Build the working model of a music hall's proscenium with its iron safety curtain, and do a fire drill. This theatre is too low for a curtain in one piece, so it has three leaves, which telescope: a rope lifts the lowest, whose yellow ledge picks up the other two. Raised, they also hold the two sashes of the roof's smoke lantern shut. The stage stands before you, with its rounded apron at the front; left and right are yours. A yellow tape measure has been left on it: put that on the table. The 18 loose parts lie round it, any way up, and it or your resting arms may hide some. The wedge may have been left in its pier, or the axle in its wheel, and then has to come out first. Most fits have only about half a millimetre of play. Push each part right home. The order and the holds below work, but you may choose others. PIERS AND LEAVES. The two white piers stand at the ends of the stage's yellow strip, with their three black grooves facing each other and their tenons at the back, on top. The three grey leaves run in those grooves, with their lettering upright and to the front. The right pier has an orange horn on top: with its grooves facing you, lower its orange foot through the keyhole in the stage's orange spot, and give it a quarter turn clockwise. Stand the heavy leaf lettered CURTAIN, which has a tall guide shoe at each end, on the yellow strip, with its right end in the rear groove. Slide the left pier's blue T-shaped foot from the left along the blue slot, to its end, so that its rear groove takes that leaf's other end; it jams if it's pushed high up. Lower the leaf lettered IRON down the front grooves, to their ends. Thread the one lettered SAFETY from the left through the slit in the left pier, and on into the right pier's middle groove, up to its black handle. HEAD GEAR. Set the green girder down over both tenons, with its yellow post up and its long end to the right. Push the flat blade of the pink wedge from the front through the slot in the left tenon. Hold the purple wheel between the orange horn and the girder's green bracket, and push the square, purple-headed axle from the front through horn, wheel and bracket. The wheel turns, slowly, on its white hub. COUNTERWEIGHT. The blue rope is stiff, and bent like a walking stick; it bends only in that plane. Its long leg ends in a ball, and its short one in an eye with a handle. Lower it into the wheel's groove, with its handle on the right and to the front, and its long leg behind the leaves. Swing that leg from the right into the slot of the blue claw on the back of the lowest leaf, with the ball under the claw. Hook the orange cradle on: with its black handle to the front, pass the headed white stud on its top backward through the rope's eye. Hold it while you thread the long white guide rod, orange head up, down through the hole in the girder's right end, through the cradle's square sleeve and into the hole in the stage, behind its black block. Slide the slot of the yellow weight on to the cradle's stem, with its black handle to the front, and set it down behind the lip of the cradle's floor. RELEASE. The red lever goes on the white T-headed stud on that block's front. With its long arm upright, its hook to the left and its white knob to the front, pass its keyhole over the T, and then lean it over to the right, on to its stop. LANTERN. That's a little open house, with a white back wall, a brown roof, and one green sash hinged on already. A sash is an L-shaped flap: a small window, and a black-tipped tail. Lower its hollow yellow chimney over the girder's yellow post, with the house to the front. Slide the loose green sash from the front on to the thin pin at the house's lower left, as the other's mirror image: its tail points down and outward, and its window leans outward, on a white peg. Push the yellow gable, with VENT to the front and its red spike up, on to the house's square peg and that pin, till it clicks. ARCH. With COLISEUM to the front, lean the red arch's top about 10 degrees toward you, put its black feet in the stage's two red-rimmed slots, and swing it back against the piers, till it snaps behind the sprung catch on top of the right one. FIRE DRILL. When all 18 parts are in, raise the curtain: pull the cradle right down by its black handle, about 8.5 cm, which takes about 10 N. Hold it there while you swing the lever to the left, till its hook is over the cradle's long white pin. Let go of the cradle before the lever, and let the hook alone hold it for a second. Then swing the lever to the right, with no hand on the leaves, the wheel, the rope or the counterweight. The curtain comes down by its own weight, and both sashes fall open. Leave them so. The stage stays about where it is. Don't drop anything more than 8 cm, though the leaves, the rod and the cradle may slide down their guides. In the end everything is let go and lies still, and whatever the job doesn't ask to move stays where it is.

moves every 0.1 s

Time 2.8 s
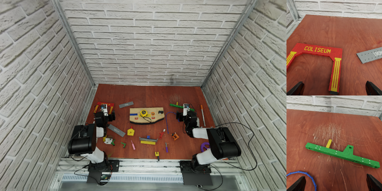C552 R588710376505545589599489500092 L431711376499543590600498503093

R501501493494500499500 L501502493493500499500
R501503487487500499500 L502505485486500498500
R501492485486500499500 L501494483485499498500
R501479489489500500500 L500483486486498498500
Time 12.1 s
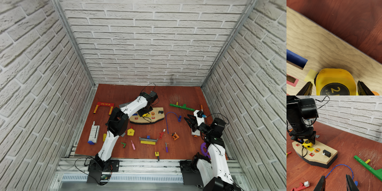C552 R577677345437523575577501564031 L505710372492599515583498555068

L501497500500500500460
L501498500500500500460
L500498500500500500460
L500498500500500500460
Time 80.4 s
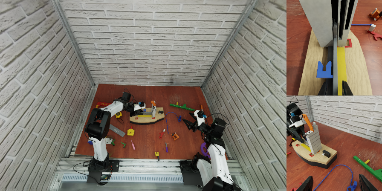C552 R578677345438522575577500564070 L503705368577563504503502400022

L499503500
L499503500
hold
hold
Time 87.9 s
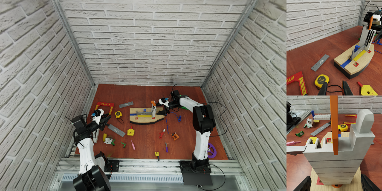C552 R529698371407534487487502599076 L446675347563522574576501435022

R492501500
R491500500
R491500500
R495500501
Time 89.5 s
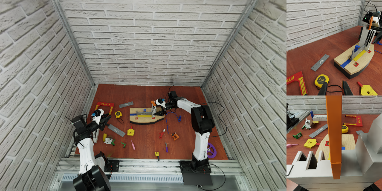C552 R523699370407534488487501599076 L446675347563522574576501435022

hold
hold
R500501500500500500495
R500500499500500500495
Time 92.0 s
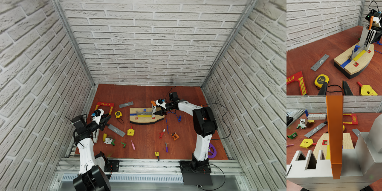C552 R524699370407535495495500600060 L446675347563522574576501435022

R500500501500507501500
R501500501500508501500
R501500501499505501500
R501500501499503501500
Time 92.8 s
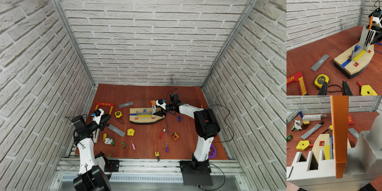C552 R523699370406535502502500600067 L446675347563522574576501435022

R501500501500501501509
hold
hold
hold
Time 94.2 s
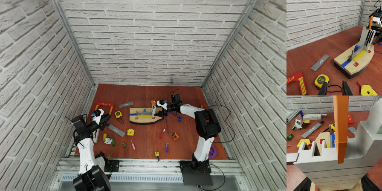C552 R526700370406535502502500600076 L446675347563522574576501435022

R512490502
R509489502
R508489501
R509490501
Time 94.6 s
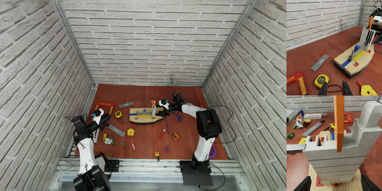C552 R529699370406535502502500600076 L446675347563522574576501435022

R510490501
R508490502
R505491502
R502491502
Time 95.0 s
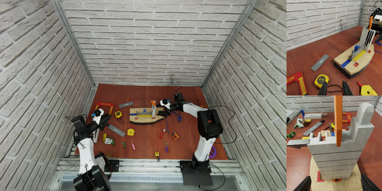C552 R531698370406535502502500600076 L446675347563522574576501435022

R501492502
R501492502
R501492502
R501493502
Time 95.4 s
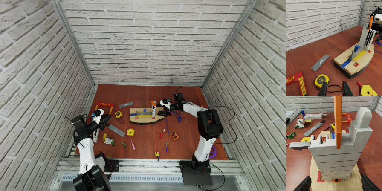C552 R531697370406535502501500600076 L446675347563522574576501435022

R501496501
hold
hold
hold
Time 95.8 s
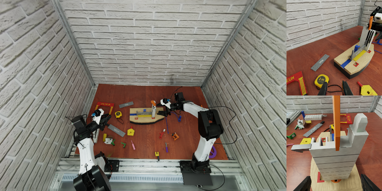C552 R532696370406535502502499600076 L446675347563522574576501435022

R510497498497505499500 L495510498491495498500
R519493496493511499500 L490520496482489497500
R536487486489519500500 L484526493475483497500
R547485479487525500500 L479526491472480499500
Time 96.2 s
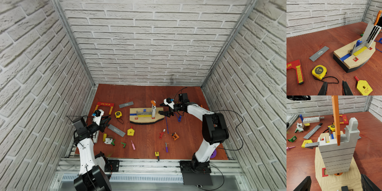C552 R539691367407534510512504599076 L444681345558533575581489442022

R555484475488530501500 L475524488469477502540
R558482475491533502500 L472523486467476503540
R559483474495535503500 L469524481463476505535
R559483475498536504500 L466525477460476506515
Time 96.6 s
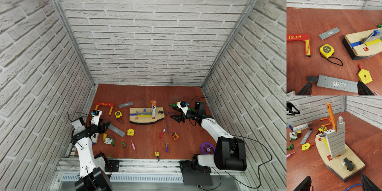C552 R558682355413532539543509590076 L437687342540557571591478466072

R555486477502535504500 L465523474458478508508
R551488479505533504500 L466523473457480509500
R541495484506527502500 L467521471457483510500
R532499488506521500500 L467518471457486511500
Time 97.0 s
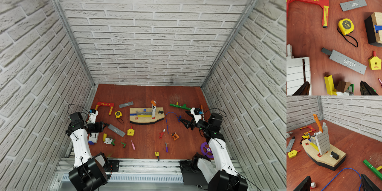C552 R572675346429524567569502572076 L427694337524585548597476493076

R522503495504515500500 L466515471457490512500
R516506498502511500500 L466513471457492513500
R511508502499508500500 L467514472457496514500
R508509505498506500500 L468513473458498514500
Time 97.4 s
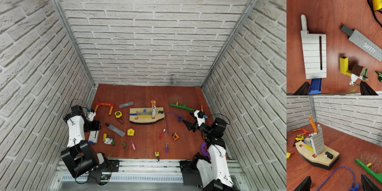C552 R576674343435521573575498567076 L418700332512599511599487506076

R506509506498504500500 L470513477462501513500
R506510506497504500500 L472512480465502512500
R506510506497504500500 L477513485471503510500
R505509505498504500500 L480513489476503509500
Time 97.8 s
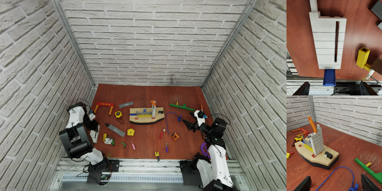C552 R576674344436521574575498566076 L411706330504598479600497506076

R505508504498504500500 L486515491482503506500
R503506503499503500500 L491517492487502503500
R502502503 L496516490491501501500
L498516488494500500500
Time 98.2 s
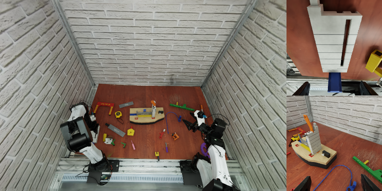C552 R577676345438522576577499563076 L409712329502595469600500504076

L500512488494500500500
L500507491495500500500
L498502495496500501500
L498501494496501501500
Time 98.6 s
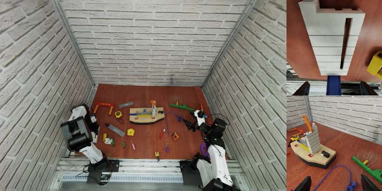C552 R578676345439522576578499563076 L409714328502595469600499504076

L499501493495501501500
L499501493495500501500
L499501493495500500500
L500500494496500500500
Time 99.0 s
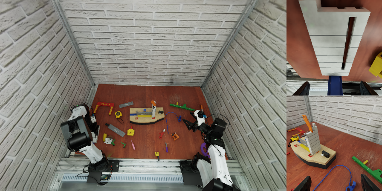C552 R578676345439522576578499563076 L409715327501594467600500503076

L501499495
L501498496
L501499497
hold
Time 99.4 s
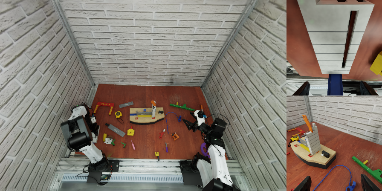C552 R578676345439522576578499563076 L409715326501594465600500503076

hold
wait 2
L500508497
L500514495
L500515496
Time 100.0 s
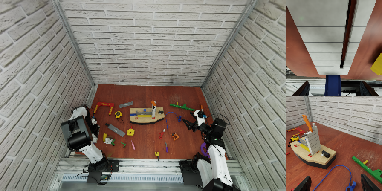C552 R578676345439522576578499563076 L410716324502593462600499503076

L496515500503501501500
L494514503504501502500
L494513503504501502500
L494512503503501501500
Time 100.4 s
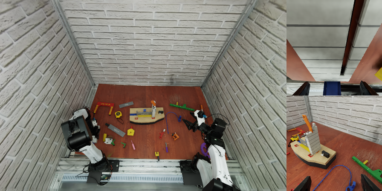C552 R578676345439522576578499563076 L410720322502593462600500504076

L494511504503501501500
L495511503503501501500
L496511503503502501500
L496510503502502501500
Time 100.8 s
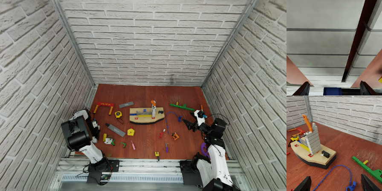C552 R578676345439522576578499563076 L410723321502593463600500505076

L495507504503502501500
L495505505
L496504504
L496503505
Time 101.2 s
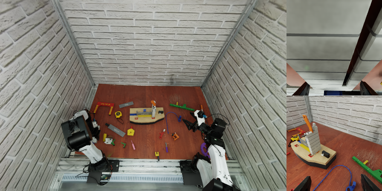C552 R578676345439522576578499563076 L410724321501593463600500504076

L496503504
L496502504
L497502503
L498502502
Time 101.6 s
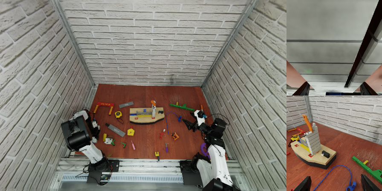C552 R578676345439522576578499563076 L409724322501594465600501503076

L499501501
hold
hold
hold
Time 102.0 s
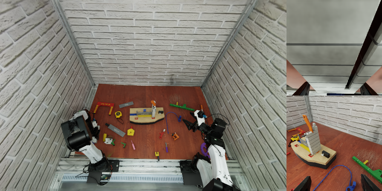C552 R578676345439522576578499563076 L409724322500594465600501503076

L501500500499499499460
L501500500499499500460
L500500500499499500460
L500500500499500500460
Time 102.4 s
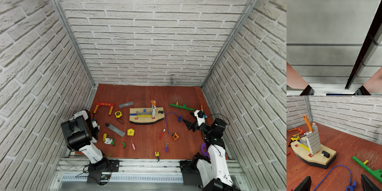C552 R578676345439522576578499563076 L409724322500594465600501503060

L500500500499500500460
hold
hold
hold
hold
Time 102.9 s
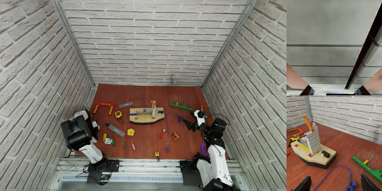C552 R578676345439522576578499563076 L409724322501594465600500503060

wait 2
L505487495498500497490
L510474490496501494490
L516468499501504491490
L519467513509508489490
L528469530520513484490
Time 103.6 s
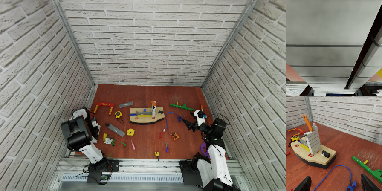C552 R578676345439522576578499563076 L411719322505593463600494500060

L536471541528517480490
L547472548534522475490
L553472552537524471490
L553471556540525470490
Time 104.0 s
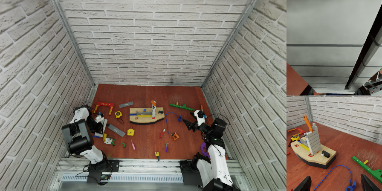C552 R578676345439522576578499563076 L423714332521596483594475478060

L551469559543524469490
L548468560545524470490
L546467560548524471490
L545467559549525473490
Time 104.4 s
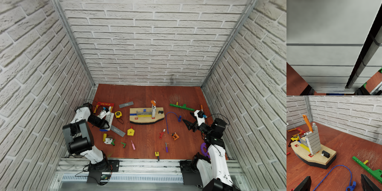C552 R578676345439522576578499563076 L435710344545589505578463450060

L545468556550525473490
L545471552549525473490
L546474547548524473490
L545475543548524473490
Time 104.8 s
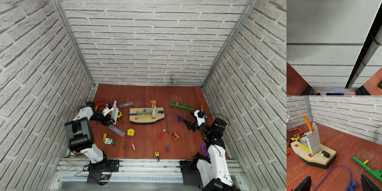C552 R578676345439522576578499563076 L446708356566572521557471423060

L544473541548523474490
L541474538545521475490
L538475533542519477490
L534477528536515480490
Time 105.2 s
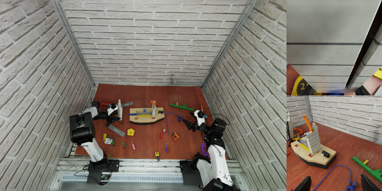C552 R578676345439522576578499563076 L455709364580554526540485409060

L530479524531513482490
L528481518523509485490
L527483512517507488490
L527482505512506490490
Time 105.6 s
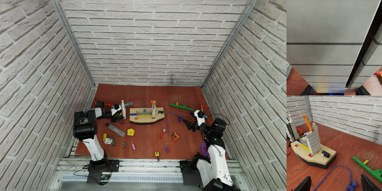C552 R578676345439522576578499563076 L463711368586544526531496405060

L526481502509505490490
L519479502508504491490
L512478502508503491490
L507476504509503491490
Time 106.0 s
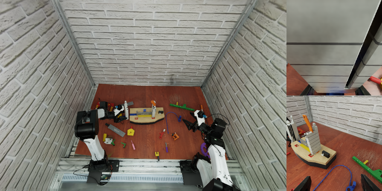C552 R578676345439522576578499563076 L469712367587543524529494404060

L506476503510503492490
L506476503510503492490
L506476502510503492490
L506477502509503492490
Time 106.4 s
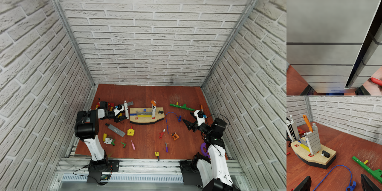C552 R578676345439522576578499563076 L469711368588541525529496404060

L505479501507503493490
L504482500506503495490
L503488499503502496490
L501494500
